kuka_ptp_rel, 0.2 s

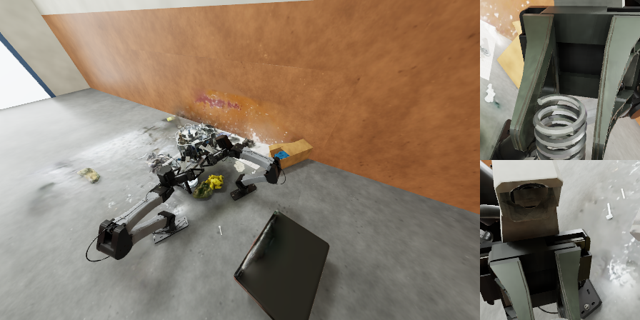R joints 33 40 48 -34 -49 25, 115 -35 307, 8 95 -29, 68 -26 -69, 32. L joints -49 43 27 14 42 -43, 95 -23 287, -2 -100 -2, -71 0 70, 22. Camera -491 77 903, 61 -38 -69, -52 -85 0

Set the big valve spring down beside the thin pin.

R: PTP_REL {A1 0.07, A2 -0.32, A3 -0.27, A4 0.30, A5 0.35, A6 0.29}
R: GRIP(59.5)
L: PTP_REL {A1 -0.22, A2 -0.28, A3 -0.01, A4 -0.28, A5 -0.21, A6 -0.01}
L: GRIP(0.0)
